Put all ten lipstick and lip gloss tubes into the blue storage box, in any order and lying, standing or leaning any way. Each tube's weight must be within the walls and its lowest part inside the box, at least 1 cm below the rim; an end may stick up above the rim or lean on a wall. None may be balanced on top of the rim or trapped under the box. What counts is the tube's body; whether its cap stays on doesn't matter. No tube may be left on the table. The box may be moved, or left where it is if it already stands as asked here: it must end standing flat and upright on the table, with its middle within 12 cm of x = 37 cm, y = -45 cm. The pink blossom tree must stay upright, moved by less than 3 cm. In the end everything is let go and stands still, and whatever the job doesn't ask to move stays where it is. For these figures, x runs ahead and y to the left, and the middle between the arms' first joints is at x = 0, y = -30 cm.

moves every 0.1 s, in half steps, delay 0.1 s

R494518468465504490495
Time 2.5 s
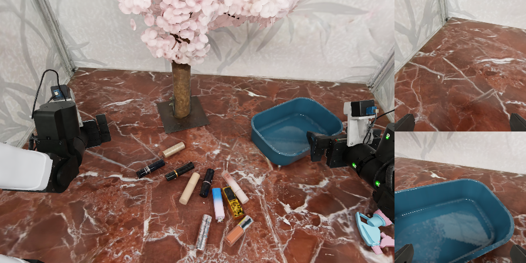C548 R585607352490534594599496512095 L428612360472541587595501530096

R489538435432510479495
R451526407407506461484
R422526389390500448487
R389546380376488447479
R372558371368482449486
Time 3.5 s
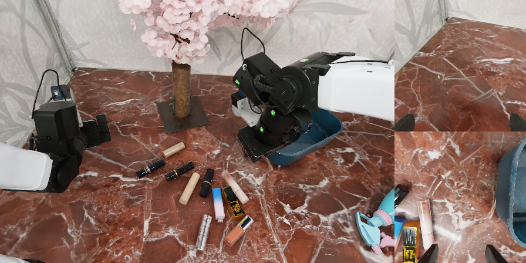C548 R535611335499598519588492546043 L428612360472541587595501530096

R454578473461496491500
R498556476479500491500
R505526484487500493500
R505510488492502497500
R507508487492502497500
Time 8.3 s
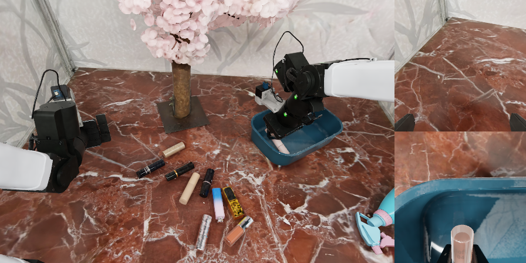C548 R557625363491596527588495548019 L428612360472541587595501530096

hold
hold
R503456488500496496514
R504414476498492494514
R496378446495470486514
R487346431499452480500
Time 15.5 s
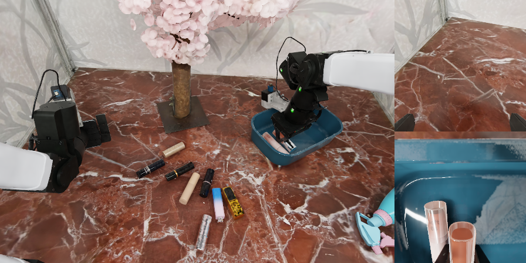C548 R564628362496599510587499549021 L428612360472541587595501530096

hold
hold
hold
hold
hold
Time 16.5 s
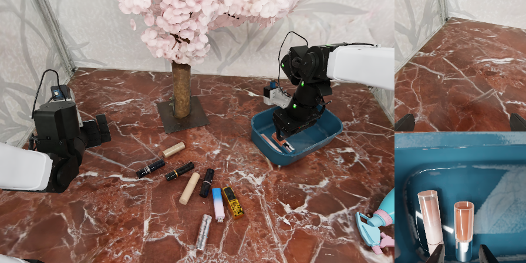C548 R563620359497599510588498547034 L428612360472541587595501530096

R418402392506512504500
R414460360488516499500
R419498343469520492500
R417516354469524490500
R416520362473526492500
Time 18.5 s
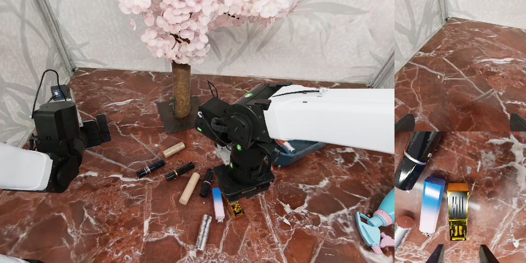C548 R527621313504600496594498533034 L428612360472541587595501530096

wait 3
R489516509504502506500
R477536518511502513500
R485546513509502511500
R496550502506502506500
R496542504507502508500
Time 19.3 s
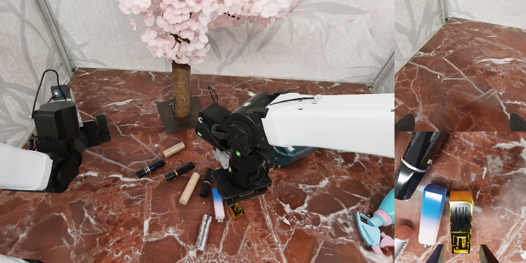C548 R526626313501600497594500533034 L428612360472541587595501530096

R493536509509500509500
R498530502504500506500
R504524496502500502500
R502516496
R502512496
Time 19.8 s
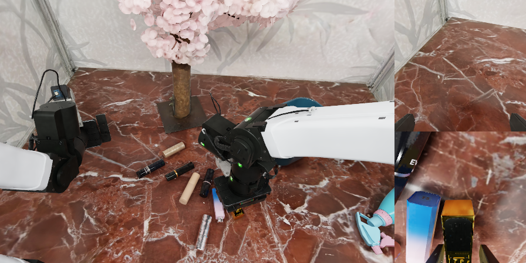C548 R527631312500600498595501532034 L428612360472541587595501530096

R500508498
R500506498
R500506498
R500504498
hold
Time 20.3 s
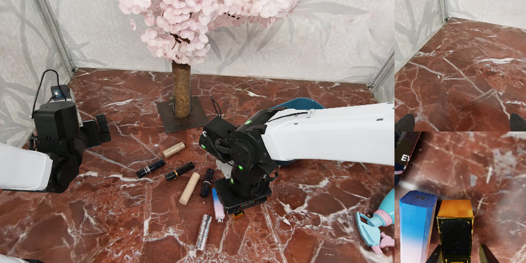C548 R527632312500600498595501532034 L428612360472541587595501530096

hold
hold
hold
R514458505500498500466
R529420512500498498466
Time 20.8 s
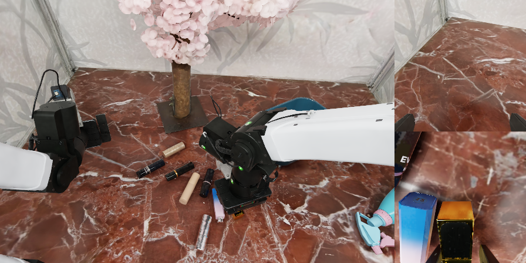C548 R527633312500600498595501532028 L428612360472541587595501530096

R558394548500494500479
R580378586504490504479
R603400615504484504479
R613432616500478498490
R614452614500472498490
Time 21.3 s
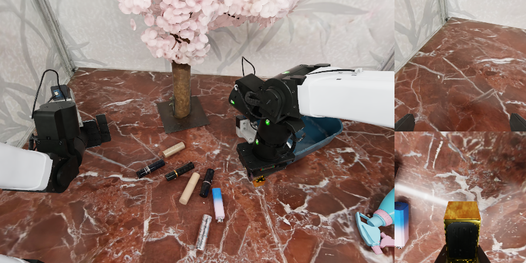C548 R540617328498600500596502529022 L428612360472541587595501530096

R611466618502468498490
R615484618500468498490
R615496618500468498490
R591538620506470498490
R569576619514472499490
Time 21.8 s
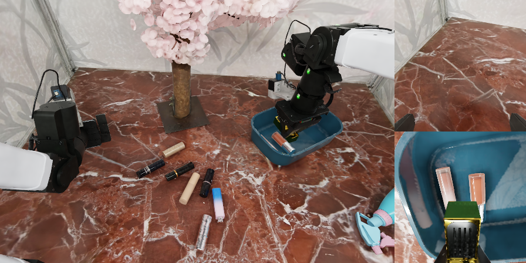C548 R564613355497600504593501537022 L428612360472541587595501530096

R536592558502476498490
R515586509494480496490
R501546492496484498490
R500518494498490498490
R497502508502492500490
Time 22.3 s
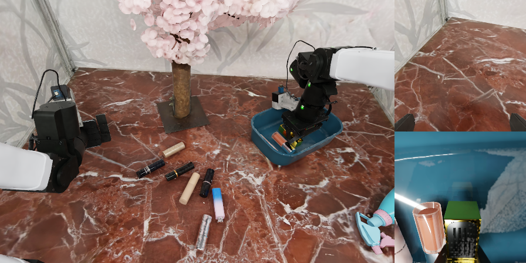C548 R572629362498600500590502544022 L428612360472541587595501530096

R497498510504494500490
R497498508502494500490
R497498508502494500490
R498498506
R498498504
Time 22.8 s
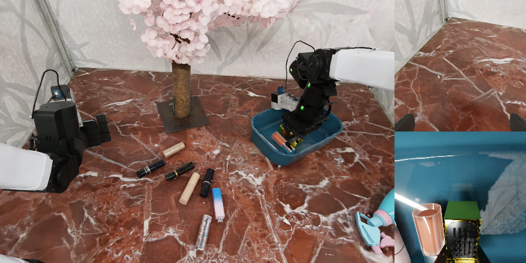C548 R572629362498600501589501546022 L428612360472541587595501530096

hold
hold
hold
hold
hold
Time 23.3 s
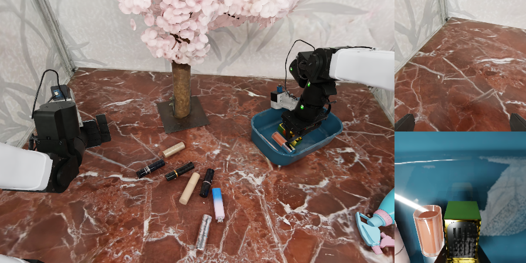C548 R572629363498600501588501547022 L428612360472541587595501530096

hold
R495452488500502500514
R490404477500504500514
R453380457510512501514
R421370439520520505500
R389392404519528507500
R377424381513536509500
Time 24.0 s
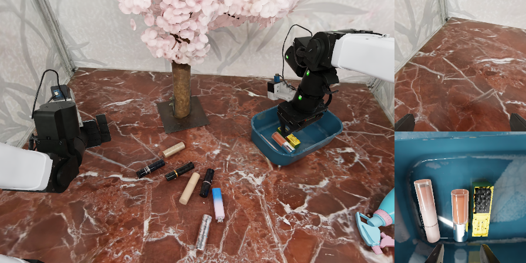C548 R563615357498600506589499546035 L428612360472541587595501530096

R380466368494542504500
R388490364482548497500
R386506372479550491500
R388518370477552488500
R380530386486552495500
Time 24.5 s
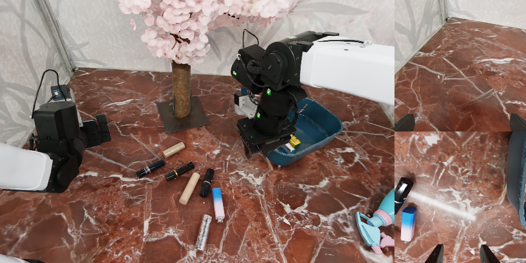C548 R535609331498600502595501533035 L428612360472541587595501530096

R371542407496552502500
R419556432498544500500
R467566454496536496500
R502554476494528494500
R514536495496522494500
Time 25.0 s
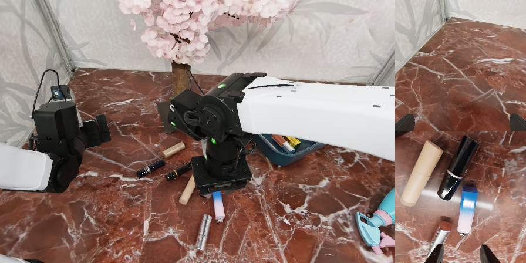C548 R515618313502600497599499516035 L428612360472541587595501530096

R508514501500516498500
R506506502500510500500
R508504501500508500500
R510504501500508500500
R510504499498506500500
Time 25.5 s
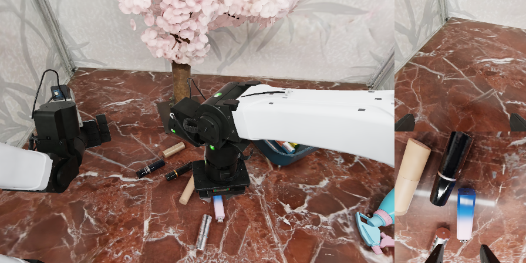C548 R516621313503600496599498511035 L428612360472541587595501530096

R508500501
R504496502
R500496500
R500496498
R500494498
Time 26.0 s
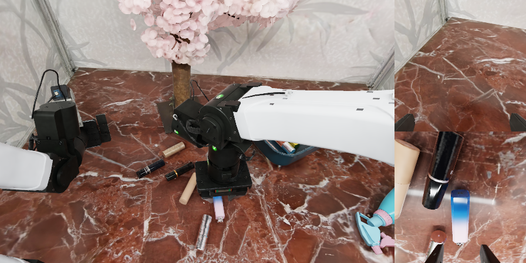C548 R517622313503600495600497508035 L428612360472541587595501530096

R500494500
R498494500
R498494500
R500494500
R500494500
R500494500
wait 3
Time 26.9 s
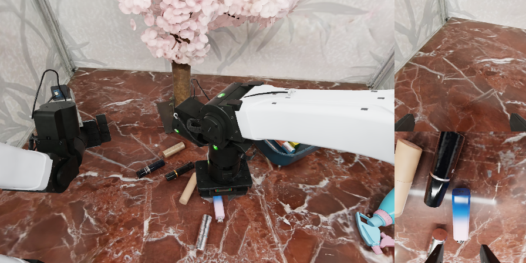C548 R517621313502600495600498508035 L428612360472541587595501530096

hold
R485526515509500507500
R472552530517500515500
R481564521515500513500
R491560513511500509500
R495542510508500505500
R497528508506500504500
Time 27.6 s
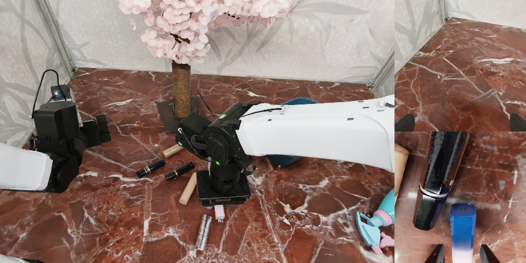C548 R517631313499600498600501508035 L428612360472541587595501530096

R498516506504500502465
R504512502502500498465
R510466501502500496482
R516424501502498496482
R539384519502494496482
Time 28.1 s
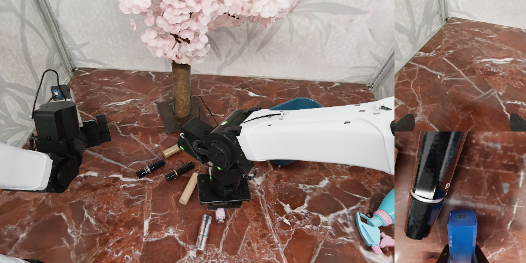C548 R518632312499600498600501508019 L428612360472541587595501530096

R557358542504488498490
R582376580508482499490
R599410599510476499490
R609450616516470499490
R609472626524464500490
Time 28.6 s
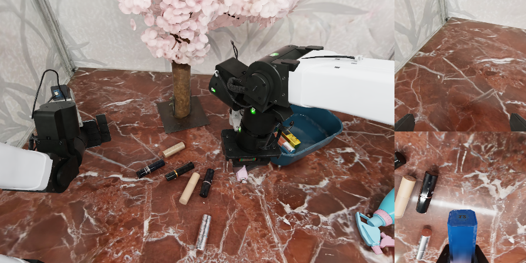C548 R530609326494600504599505511019 L428612360472541587595501530096

R611498624520460497490
R611514624518458495490
R613520616507458491490
R612532610495458488490
R609548614493458488490
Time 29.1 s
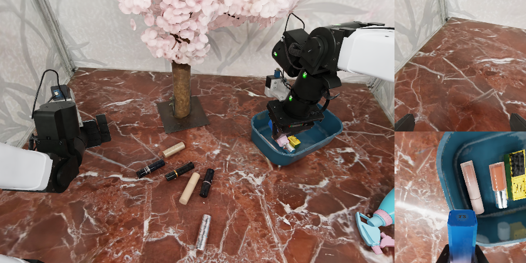C548 R556608349494599511597503525019 L428612360472541587595501530096

R607558617493458490490
R586582608501462492490
R565602602510466493490
R536604548502472496490
R513594511494478496490
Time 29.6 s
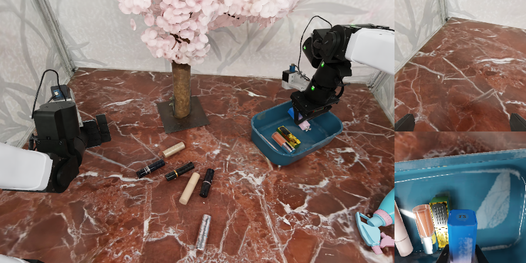C548 R577619370497599510592498540019 L428612360472541587595501530096

R498564496494486496490
R496546498494490498490
R496534506498494498490
R494532506
R494532504
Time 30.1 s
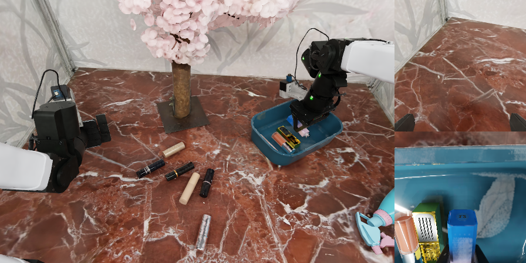C548 R578625370498600509589498545019 L428612360472541587595501530096

R496532502496496498490
R496530500496496498490
R496520500
R496508500
hold
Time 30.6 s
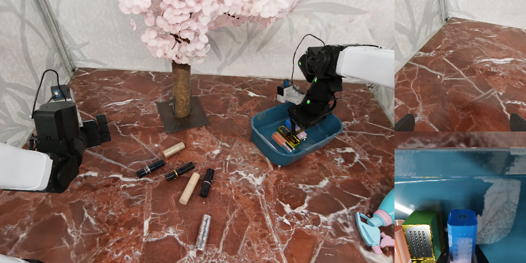C548 R578629370498600507588498547019 L428612360472541587595501530096

hold
hold
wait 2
R497448486498494500514
R492400473498486498514
R462372449502454496514
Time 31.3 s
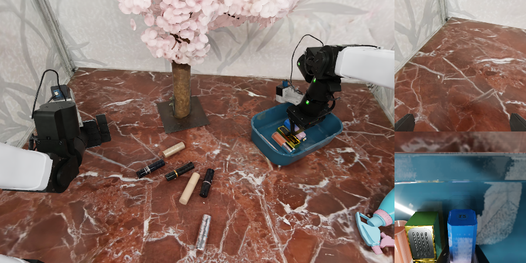C548 R577629369498600506588499548026 L428612360472541587595501530096

R433356431510424493500
R399370407517396491500
R382404394519382491500
R383444374509374487500
R390468370501372488500
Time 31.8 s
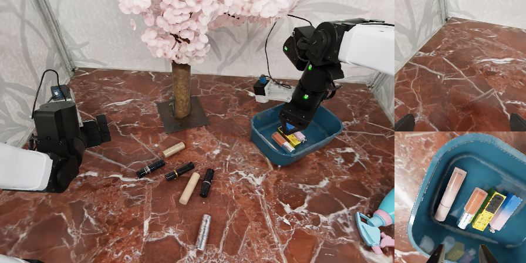C548 R559609353499600510550492586033 L428612360472541587595501530096

R394476367493372486505
R396476363487372485505
R392472369489372489500
R390474370491372491500
R392486369489372493500
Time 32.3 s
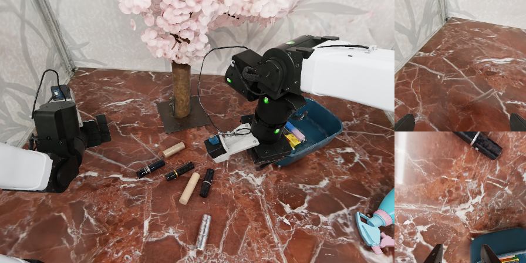C548 R533608326501600504467497594037 L428612360472541587595501530096

R390498368487374493500
R381520384494378500500
R369546401498382506500
R425570431492414501500
R477582456490444495500
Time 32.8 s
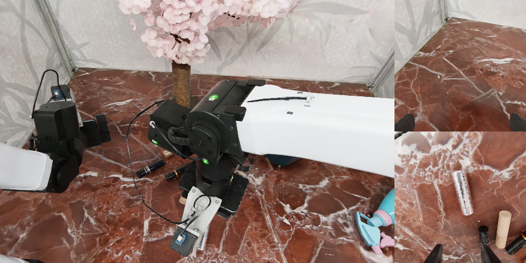C548 R508612300502600502409501541037 L428612360472541587595501530096

R509556479489472493500
R512528493494488496500
R500504500496496502500
hold
R506498498
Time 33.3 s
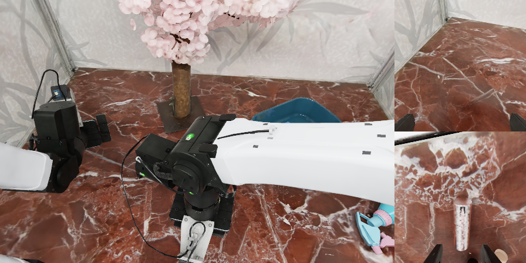C548 R506621296505600500403505523037 L428612360472541587595501530096

R506498498
R506498498
R506498498
R506498498
R506498498
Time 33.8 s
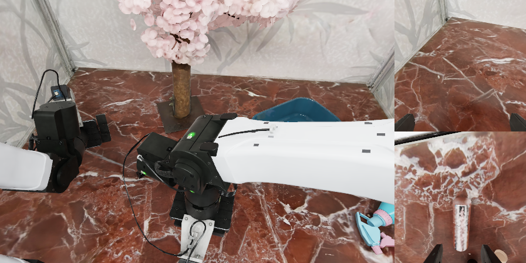C548 R506621296504600499403504523037 L428612360472541587595501530096

R506498498
R504498498
hold
hold
hold
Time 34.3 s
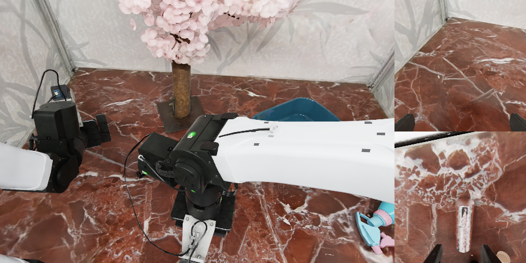C548 R507621296505600498403505523037 L428612360472541587595501530096

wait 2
R481522519507502512500
R465546539514506523500
R474560532514506521500
R485556519509504515500
R489538511507502512500
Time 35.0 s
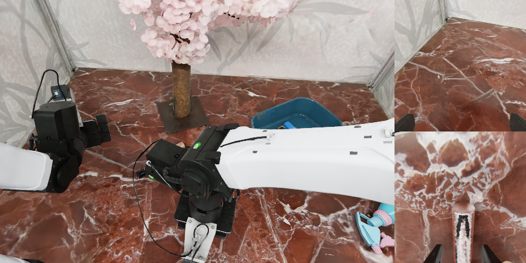C548 R507629298502600500403502525037 L428612360472541587595501530096

R489524509507500510500
R490512507504502506463
R496506504502502502463
R503460508502508502479
R511418511504514504480
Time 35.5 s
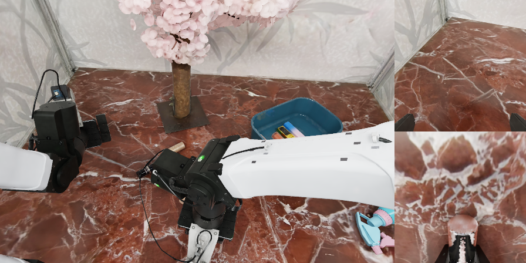C548 R508633297501600500403501525021 L428612360472541587595501530096

R537386541506542506480
R557368572509568509490
R582390606511594509490
R597422621509608509490
R605462623506612506490
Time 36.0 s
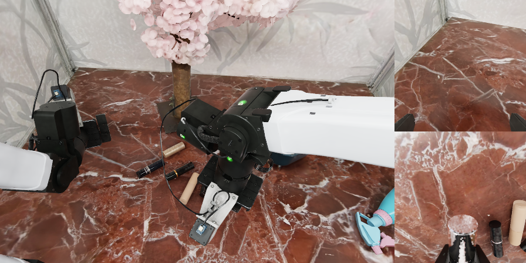C548 R519615309497600503418495557021 L428612360472541587595501530096

R607484625504614504490
R609490626504616504490
R608494631504616504490
R610500628504616504490
R611504624502616504490
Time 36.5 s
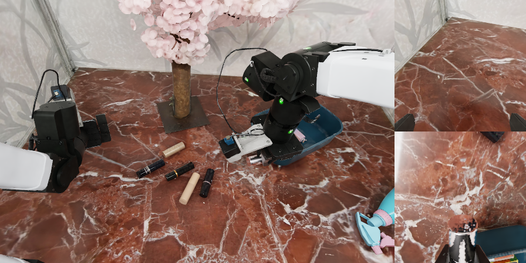C548 R544611334497600506478494597021 L428612360472541587595501530096

R611502624502616506490
R611500626505618508490
R610512628507618510490
R609524626507618510490
R594554630513608513490
